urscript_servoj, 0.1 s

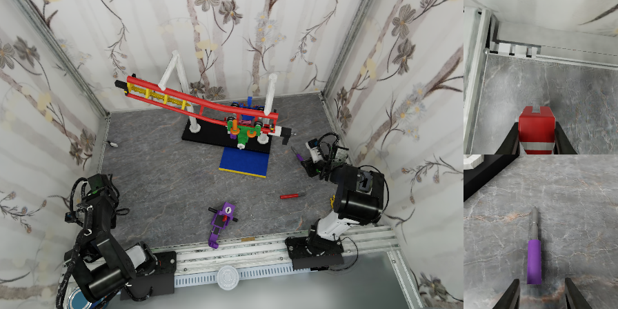R joints -24 92 33 8 -30 -31, 344 -365 30, 68 23 -69, 32 -95 0, 42. L joints 24 70 37 -47 -27 -71, 152 461 73, -5 49 -87, 99 11 1, 32. Camera -129 -4 961, 50 -3 -86, -10 -99 -2
servoj([-0.4122, 1.5984, 0.5698, 0.1425, -0.5180, -0.5490]) # right
rq_move(145) # right
servoj([0.4216, 1.2214, 0.6533, -0.8248, -0.4655, -1.2343]) # left
rq_move(171) # left

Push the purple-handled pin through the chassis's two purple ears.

servoj([-0.3853, 1.6396, 0.5517, 0.2265, -0.5071, -0.5193]) # right
rq_move(144) # right
rq_move(212) # left
